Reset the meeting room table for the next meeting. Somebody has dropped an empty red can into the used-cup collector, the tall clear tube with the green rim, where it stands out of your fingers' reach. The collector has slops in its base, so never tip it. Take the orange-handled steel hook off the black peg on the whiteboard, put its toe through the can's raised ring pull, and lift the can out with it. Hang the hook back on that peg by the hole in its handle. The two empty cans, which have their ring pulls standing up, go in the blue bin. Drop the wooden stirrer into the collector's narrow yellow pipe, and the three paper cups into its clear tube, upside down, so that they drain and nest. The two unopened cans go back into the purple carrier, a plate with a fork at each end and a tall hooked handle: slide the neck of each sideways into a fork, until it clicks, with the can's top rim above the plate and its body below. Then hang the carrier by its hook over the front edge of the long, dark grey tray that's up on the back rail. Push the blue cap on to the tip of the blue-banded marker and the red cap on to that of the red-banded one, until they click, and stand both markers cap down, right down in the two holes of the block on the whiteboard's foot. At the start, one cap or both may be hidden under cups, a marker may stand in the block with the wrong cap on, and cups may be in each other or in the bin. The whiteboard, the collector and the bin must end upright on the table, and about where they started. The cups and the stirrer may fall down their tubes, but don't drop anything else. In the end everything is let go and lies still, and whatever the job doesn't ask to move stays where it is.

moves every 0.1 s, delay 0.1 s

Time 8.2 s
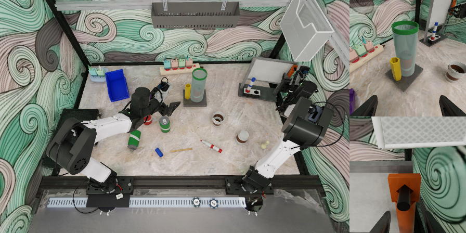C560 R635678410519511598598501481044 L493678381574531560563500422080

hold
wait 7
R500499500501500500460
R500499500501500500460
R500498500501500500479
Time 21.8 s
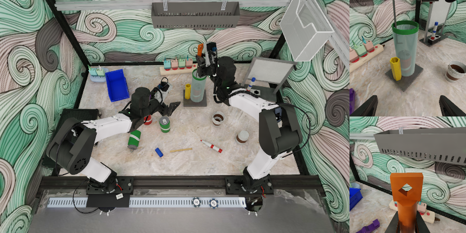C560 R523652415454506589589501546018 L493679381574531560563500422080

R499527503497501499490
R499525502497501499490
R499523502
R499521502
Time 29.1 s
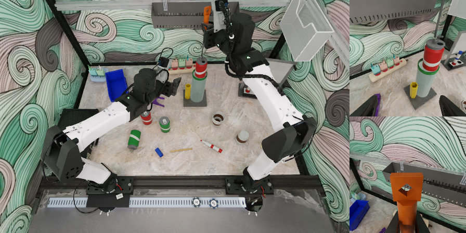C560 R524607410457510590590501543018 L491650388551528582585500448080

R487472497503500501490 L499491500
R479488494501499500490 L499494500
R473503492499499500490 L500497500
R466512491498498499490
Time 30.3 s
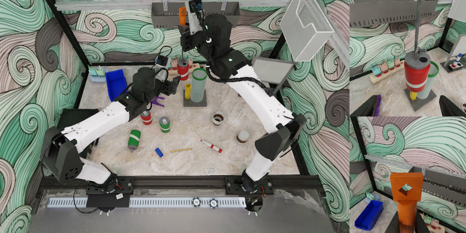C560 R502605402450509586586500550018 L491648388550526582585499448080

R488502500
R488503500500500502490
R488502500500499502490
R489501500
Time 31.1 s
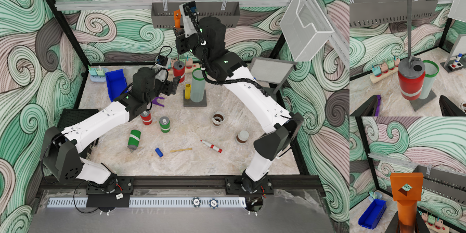C560 R498607400448510585585500552018 L491648388550526582585499448080

R495499502
R495499502
R496499502
R498498501
R500497500
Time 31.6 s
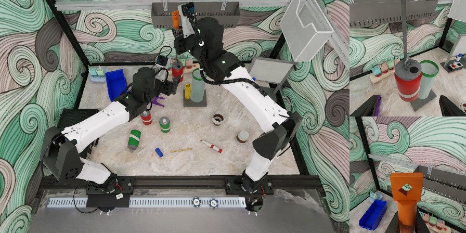C560 R497608401448510585586501552018 L491648388550526582585499448080

R501497500
R501497499
R501498499
hold
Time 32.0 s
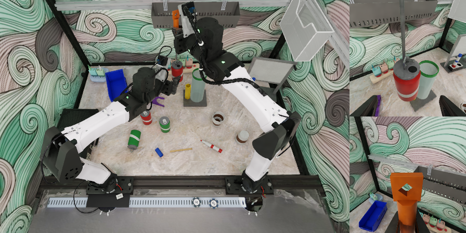C560 R497607401449509585586501551018 L491647388550525582585499448080

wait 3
L503502508
L506504516
L510506523
L511508525499500500500
L510508523
L507504515
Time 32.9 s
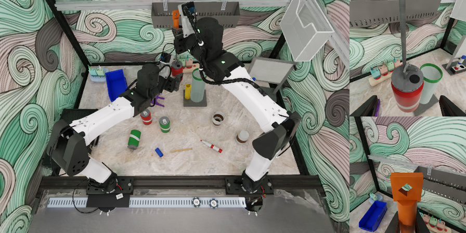C560 R497607401449509585586501551018 L494650395550526583586499449080

L506502512
L506503511499500500500
L506504512
L505506512
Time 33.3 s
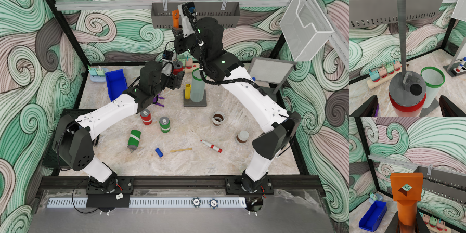C560 R497607401449509585586501551018 L496649398550526583586499449080

L504509511
L504508511
L504507512
L503505509
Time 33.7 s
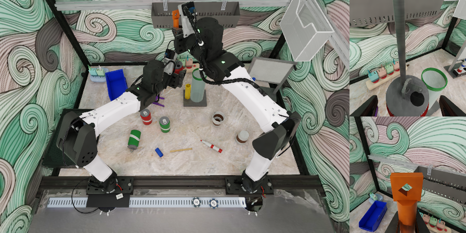C560 R497607401449509585586501551018 L497651400549527583586499449080

L502503507
L502503504
L502503504
L501503504
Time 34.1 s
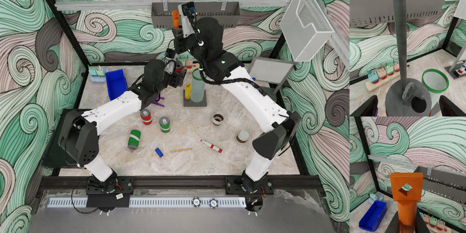C560 R497607401449509585586501551018 L497651401549526583586499449080

L501504504
L501504503
L501503502
hold
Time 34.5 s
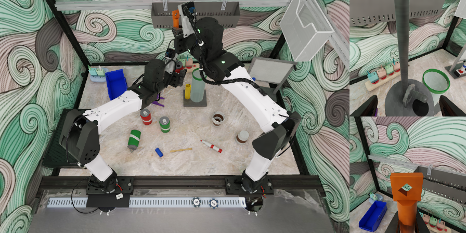C560 R497607401449509585586501551018 L498652402550527582586499449080

hold
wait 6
R499501500500500499506 L500500500500500500495
L500500500500500500495
L500499500500500500492
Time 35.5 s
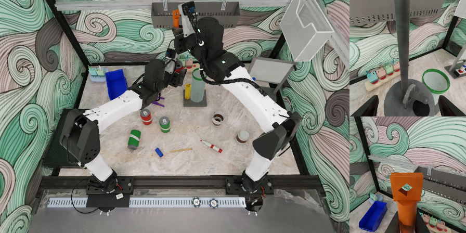C560 R497607401449509585586501551018 L498652402550527582586499449076

L500500500500500500492
L500500500500500500492
L499500500500500500492
L500500500500500500492
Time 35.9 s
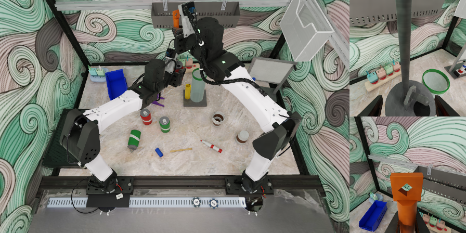C560 R497607401449509585586501551018 L498652402550527582586499449064

L500500500500500500492
L500501499500500500492
L500500499500500500492
L500500499500500500492
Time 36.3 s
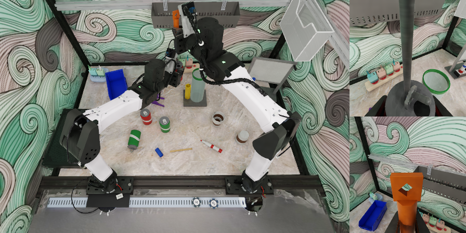C560 R497607401449509585586501551018 L498652402550527582586499449053

L500500499500500500492
L500501500499500500495
L500501499499500500495
L500501499499500501506
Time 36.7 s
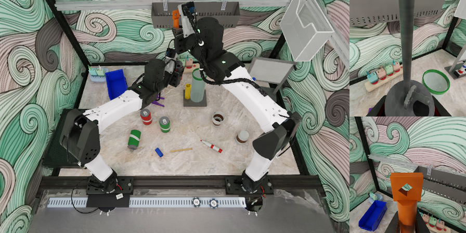C560 R497607401449509585586501552018 L498652402550527582586499449052

hold
L500499498
L501498497499499501500
L503497492
L505495488500498500500
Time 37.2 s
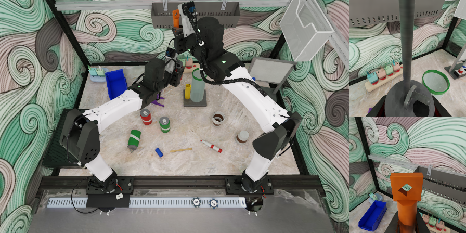C560 R497607401449509585586501551018 L498652402550527582586499449052

L509496479
L512496471
L497499466500498499500
L479503465499495500500
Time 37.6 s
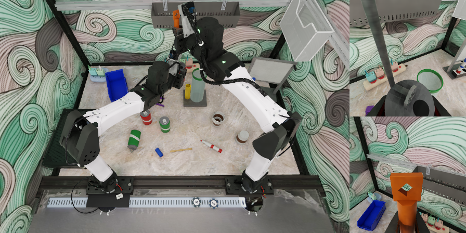C560 R497607401449509586586500551018 L502652395550527582585499448052

L461503485499488499500
L454499504501484499500
L452502518501481499500
L464504514500486499500
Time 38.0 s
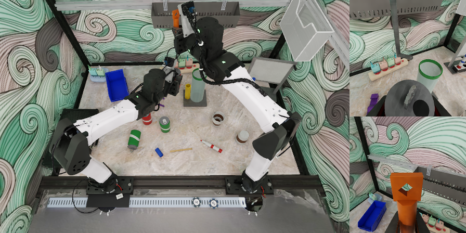C560 R497606401449508586586500551018 L492654394541529587591499458052

R511506501498501500500 L465504513500486499500
R521512501497503500500 L465504514501485499500
R528516500495504500500 L459507518500483500500
R538518498494505499500 L455509520500482500500
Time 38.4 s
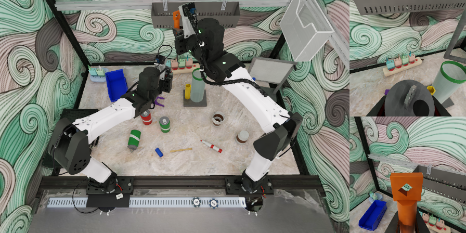C560 R500610401450511586587502550018 L481656399529530591595499470052

R542517496495506499500 L455511521500482500500
R543520494494506499500 L457514521499482500500
R542523494493506498500 L457516521499482500500
R541525495493506498500 L457516521499481500500
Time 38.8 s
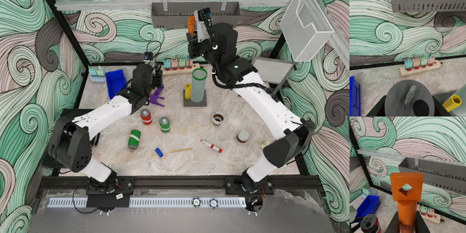C560 R513613400456514589590504544018 L468658405513531594599499487052

R541527495492505498500 L458512521500482500500
R541530495491505497500 L458510521500481500500
R541530494491505497500 L458506522501481500500
R540531493491505497500 L458502522502481500500
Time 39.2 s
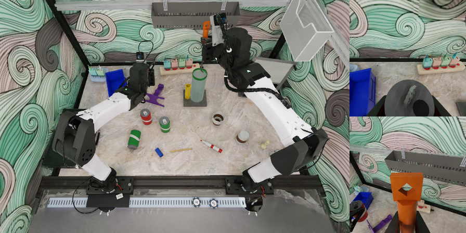C560 R527618399462519591593505538018 L455665412496535594600501504052

R540533493490505497500 L457502522502481500500
R541533493490505497500 L456504521502481500500
R540532493490505497500 L458505521501481500500
R540533493490505497500 L457505520501481500500
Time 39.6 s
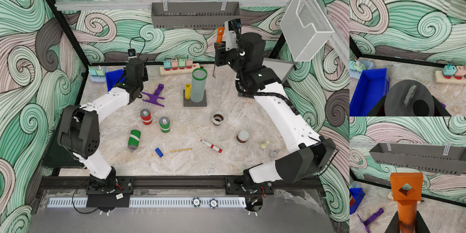C560 R539623398468524592595506532018 L444667418482535592598502519052

R539533492490505497500 L457506520501481501500
R539534492490504497500 L457508518499481501500
R539534492489504497500 L456510517498481502500
R539534492490504496500 L456512516498481502500
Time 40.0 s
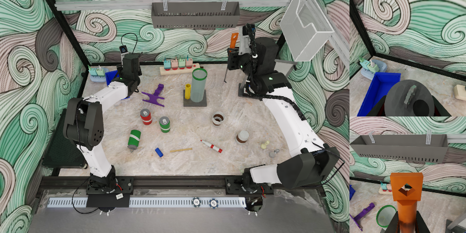C560 R554630397476530592597508523018 L430669426464535587593502537052

R538534491490504496500 L456513514497481502500
R538535490490503496500 L457512515498481502500
R539534491490503496500 L457511516498481501500
R538533491490503496500 L458509516499481501500
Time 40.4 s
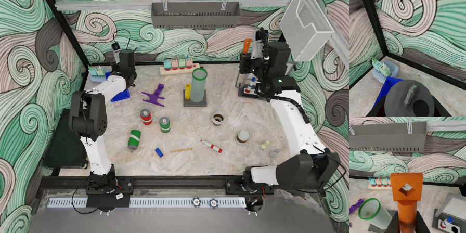C560 R568636396483535592599508515018 L418672433450535579585503552052

R537533491489503496500 L462511516500483501500
R536534490489503497500 L465514515501485501500
R537535490489504497500 L469517515501487501500
R537538491489504497500 L477523510501490501500
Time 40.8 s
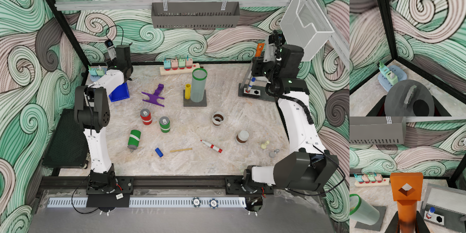C560 R581640395490540591599507508018 L408675440440534573577501563052

R537538491488504497500 L485527504500492501500
R538538492488503498500 L491528500501494501500
R538541493487503498500 L494530499501495501500
R538542493487504499500 L494534498501496501500
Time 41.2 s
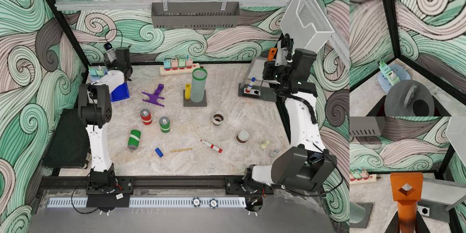C560 R595645393498545589600505499018 L405682442437534570575501566052

R536541492487504499500 L495538496500496501500
R536539492488504499500 L495541495498497502500
R537539491488504499500 L494542493497497502500
R538538492488503499500 L494542493496497502500
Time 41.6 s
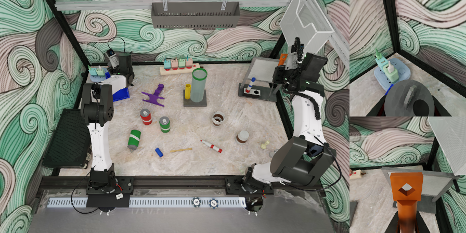C560 R607651393505550586600503492018 L405692442437534570575502566052

R538536492488504500500 L494531493497497502500
R538533493489504500500 L495519494498497502500
R538528494491504499500 L495509494499497502500
R525519495493502499500 L495505495500497502500
